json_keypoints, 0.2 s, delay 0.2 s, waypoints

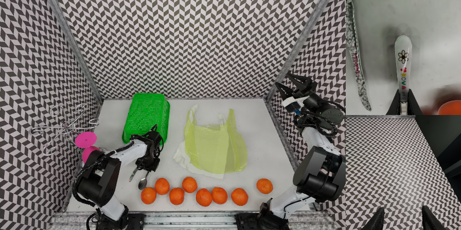R 401 -343 457, 62 73 30, -15 -26 95, 50. L 233 197 31, -2 2 -100, -34 -94 -1, 11. Camera -120 67 903, 63 1 -78, 0 -100 -1
{"right": {"points": [326.1, -429.6, 421.2, 405.9, -333.5, 423.5, 395.2, -351.8, 490.4]}, "left": {"points": [234.7, 194.7, 151.1, 227.4, 182.2, 31.0, 238.1, 211.4, 31.3]}}

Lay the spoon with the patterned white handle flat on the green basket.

{"right": {"points": [326.1, -429.7, 421.3, 406.0, -333.5, 423.3, 395.4, -351.8, 490.3]}, "left": {"points": [237.8, 196.2, 246.1, 234.9, 187.2, 126.1, 240.5, 206.4, 126.2]}}
